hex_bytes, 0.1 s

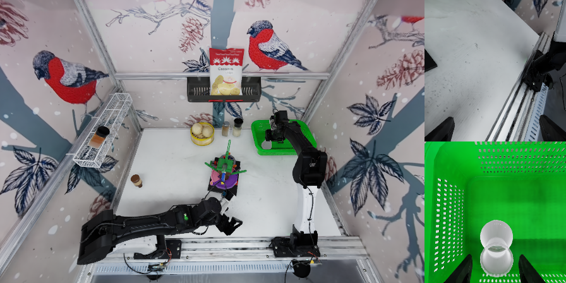R 364 789 698, -1 88 48, 100 0 2, 52. L 91 763 230, 78 58 22, 52 -42 -74, 90. Camera 901, 0 76 65, 100 -1 0

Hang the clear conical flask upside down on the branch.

7FA7FD8168008008007108087FD8058087FD811067
